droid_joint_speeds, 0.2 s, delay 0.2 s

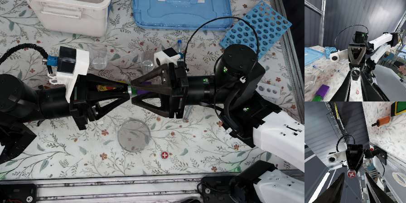R joints 30 66 27 29 -61 100, 184 -28 237, -2 100 -7, -33 -7 -94, 45. L joints -41 76 19 65 42 -24, 182 1 241, 12 -99 12, -94 -8 32, 20. Camera -1 3 694, 34 -12 -93, -4 -99 11

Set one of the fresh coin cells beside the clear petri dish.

[-0.01, -0.01, -0.01, 0.00, -0.01, 0.00, 0.53, 0.00, 0.00, 0.00, 0.00, 0.00, 0.00, 1.00]
